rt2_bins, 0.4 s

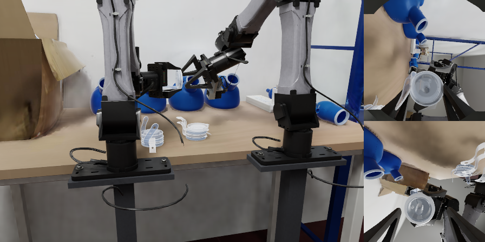R 326 1 165, 9 90 -42, -96 -4 -29, 90. L 330 30 164, 49 -87 -3, 8 1 100, 62. Camera -577 173 276, 95 -17 -26, -17 -98 0

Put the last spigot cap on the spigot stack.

0 128 102 131 127 126 129 7 104 146 116 135 129 128 117
